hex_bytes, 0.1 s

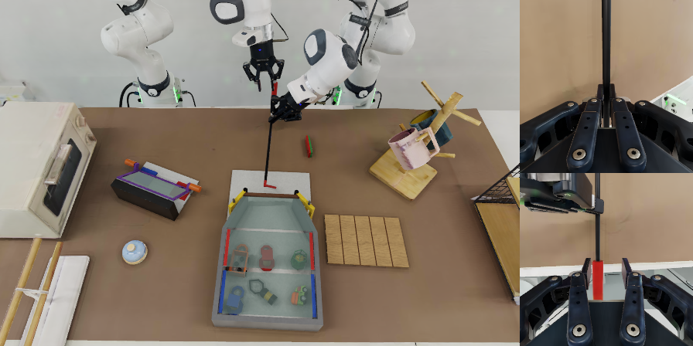R 32 760 899, 14 96 -23, -98 16 8, 40. L 54 825 811, -58 81 10, -81 -59 8, 8. Camera 886, 1 82 58, 100 -1 0

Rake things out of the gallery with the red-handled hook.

8008048028008008008BE8057FE801800800800FF3
